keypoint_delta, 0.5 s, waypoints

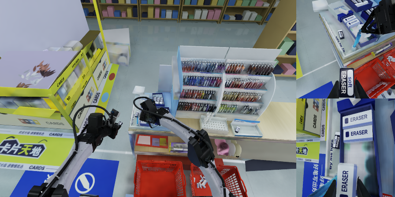R -26 780 543, -31 79 52, 92 38 -4, 27. L -175 705 433, 42 62 67, 85 -1 -53, 20. Camera 892, 0 74 68, 100 0 0

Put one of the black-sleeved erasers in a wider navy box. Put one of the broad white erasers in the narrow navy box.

R496504505506502497487495499 L500500500491502505508501493
